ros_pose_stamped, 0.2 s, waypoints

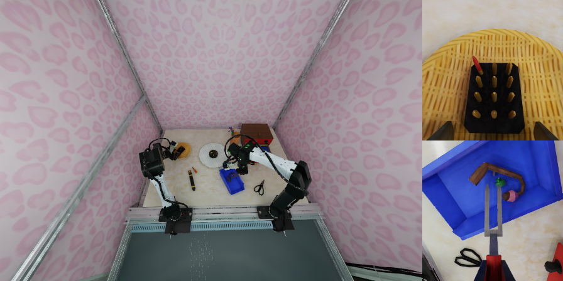R 216 -107 141, -1 -4 -100, 100 -9 0, 12. L 466 369 27, 63 -51 -59, -62 -78 1, 66. Camera -134 87 887, 64 -1 -77, -2 -100 -1
right_pose: {position: {x: 0.2163, y: -0.1075, z: 0.1412}, orientation: {x: 0.739, y: 0.673, z: -0.015, w: 0.011}}
right_gripper: {position: 0.0124}
left_pose: {position: {x: 0.4665, y: 0.3691, z: 0.0268}, orientation: {x: 0.841, y: -0.292, z: 0.427, w: 0.155}}
left_gripper: {position: 0.0664}

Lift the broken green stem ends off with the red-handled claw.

right_pose: {position: {x: 0.2165, y: -0.1078, z: 0.1419}, orientation: {x: 0.742, y: 0.670, z: -0.013, w: 0.010}}
right_gripper: {position: 0.0000}
left_pose: {position: {x: 0.4380, y: 0.3410, z: 0.0769}, orientation: {x: 0.813, y: -0.349, z: 0.420, w: 0.204}}
left_gripper: {position: 0.0672}
